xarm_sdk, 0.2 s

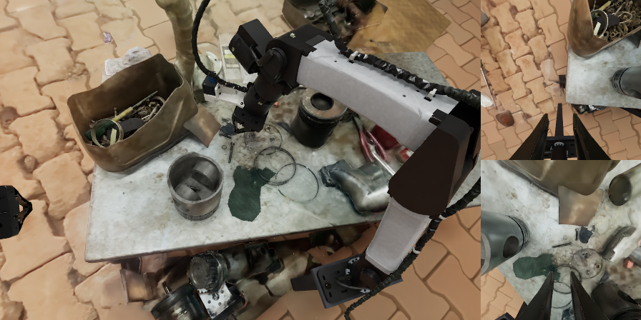R 381 -109 147, 16 21 -97, 83 -56 2, 26. L 244 299 215, 41 -2 -91, -4 -100 0, 36. Camera 53 46 623, 43 -24 -87, -27 -96 13
right.set_servo_cartesian([380.9, -108.9, 147.0, 179.1, -15.1, 56.3])
right.set_gripper_position(234)
left.set_servo_cartesian([243.5, 299.2, 214.6, 179.8, -24.4, -2.0])
left.set_gripper_position(324)

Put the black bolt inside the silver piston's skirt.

right.set_servo_cartesian([412.4, -110.4, 101.5, 180.4, -17.1, 55.9])
right.set_gripper_position(236)
left.set_servo_cartesian([243.7, 299.2, 214.5, 179.8, -24.5, -2.0])
left.set_gripper_position(333)
